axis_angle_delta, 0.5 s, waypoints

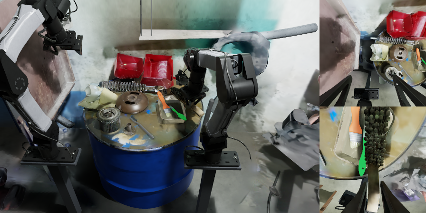R 220 -240 110, 13 6 -99, 57 -82 3, 31. L 273 257 319, 46 0 -89, 1 -100 0, 92. Camera -614 -133 790, 77 3 -64, 3 -100 0

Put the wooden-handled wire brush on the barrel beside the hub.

right position: -0.1 0.5 1.2; rotation: 0.71 -0.46 0.53 3.2; gripper: 2.1
left position: 0.0 0.0 0.0
